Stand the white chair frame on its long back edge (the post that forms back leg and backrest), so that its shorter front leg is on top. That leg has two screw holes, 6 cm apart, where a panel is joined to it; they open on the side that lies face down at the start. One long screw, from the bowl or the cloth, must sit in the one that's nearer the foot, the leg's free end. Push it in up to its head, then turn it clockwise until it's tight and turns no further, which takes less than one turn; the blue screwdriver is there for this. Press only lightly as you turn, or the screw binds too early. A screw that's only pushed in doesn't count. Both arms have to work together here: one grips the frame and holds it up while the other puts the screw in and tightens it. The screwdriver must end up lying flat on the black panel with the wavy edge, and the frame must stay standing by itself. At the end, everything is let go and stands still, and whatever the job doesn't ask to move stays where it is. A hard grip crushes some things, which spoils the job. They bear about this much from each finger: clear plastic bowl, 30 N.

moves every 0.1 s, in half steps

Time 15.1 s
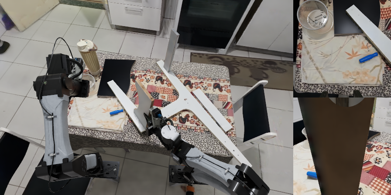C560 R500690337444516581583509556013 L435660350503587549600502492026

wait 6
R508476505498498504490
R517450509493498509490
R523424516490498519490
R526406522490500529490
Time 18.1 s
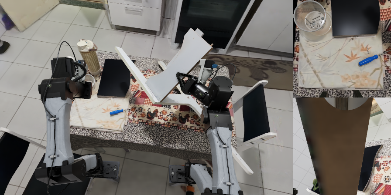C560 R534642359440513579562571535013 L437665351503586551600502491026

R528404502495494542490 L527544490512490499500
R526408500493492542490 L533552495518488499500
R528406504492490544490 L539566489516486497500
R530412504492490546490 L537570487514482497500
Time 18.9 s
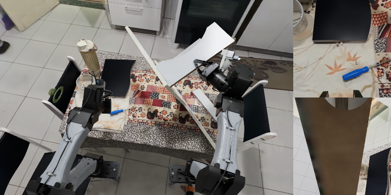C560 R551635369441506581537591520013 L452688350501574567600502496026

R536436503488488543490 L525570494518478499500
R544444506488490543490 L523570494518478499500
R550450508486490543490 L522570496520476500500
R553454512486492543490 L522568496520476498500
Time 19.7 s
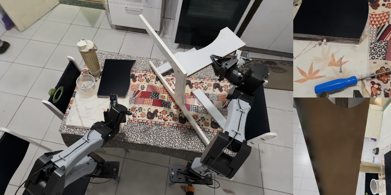C560 R570641380438498579508599509013 L462711351493562578600501508026

R528452500488498529490 L496534506504490502500
R524450500492498525490 L493528507504494502500
R522450498492500525490 L493524509
R524450500492502523490 L491526509
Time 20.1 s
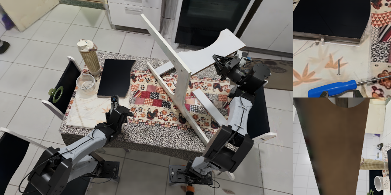C560 R573642381436496576502600507013 L463715353492560580600500510026

R526450500490504523490 L491524507
R528450502492506521490 L489520507
R528448502494506522490 L489520507
R528448504494506522490 L491520507
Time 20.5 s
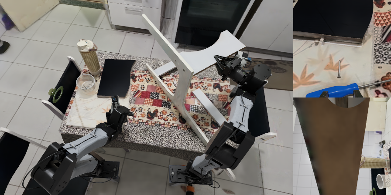C560 R574644382434496575499600505013 L462717355491559580599501510026

R528448504492508521490 L493520507
R526446502492510519490 L494516503
R522444500495510518490 L494512500
R520442498495510518490 L494508500
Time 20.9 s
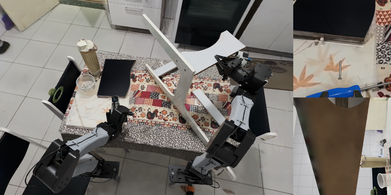C560 R575644383434495575498600504013 L462719355491560580599502511026

R520442500495510518490 L496506500
R520442500495510518490 L496506500
R520442500495512518490 L496506500
R518448499495512516490 L496506500
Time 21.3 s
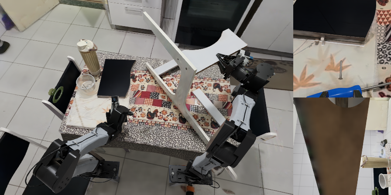C560 R577641383435495575497600505013 L462719355490560580599502511026

R514462499493510515490 L498504500
R506474498493506515490
R502482496493504515490
R496488496491500513490
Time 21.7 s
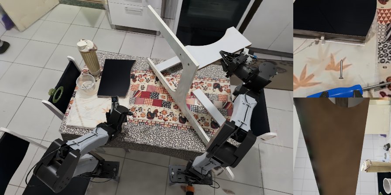C560 R579638383438493578494600505013 L462720355491560579599502510026

R494492496491500511490
R494492496495500508490
R495490494
R495490494
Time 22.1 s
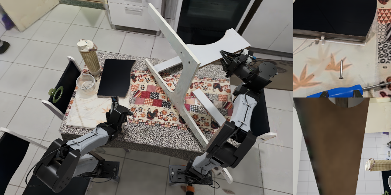C560 R578637383438493578490600502013 L462720355490560579599502510026

R496496496
R498504500
R500508504
R502510504
R502510504
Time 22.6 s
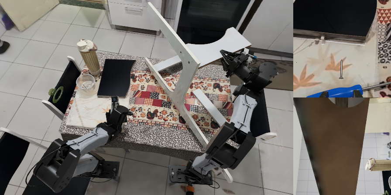C560 R578636382438492578491600503013 L462720355490560579599502510026

R502512504 L500502504490500499500
R500516504 L499506510480500496500
R498522504498500500490 L504502520468502493500
R496526504 L515488535467504489500
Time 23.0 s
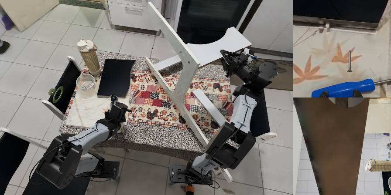C560 R578636382438492578491600503013 L459723355488572569599506512026

R496530504496500498490 L521486540465506487500
R492530503 L521490538461506485500
R490530503 L521494536459508485500
R486528503 L521492536461508485500
